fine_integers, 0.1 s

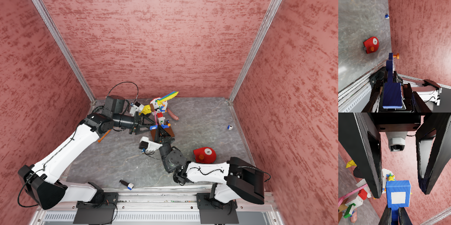R 257 -12 306, 93 30 19, -3 -45 89, 7. L 252 23 332, 10 -90 -43, -4 -44 90, 42. Camera -124 -60 889, 64 0 -77, 0 -100 0
25733,-1201,30632,12550,11193,18662,726,25229,2257,33239,20181,206,1272,4197

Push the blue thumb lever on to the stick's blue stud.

25755,-1220,30632,12552,11187,18657,0,25337,2256,32629,20318,422,1179,4226
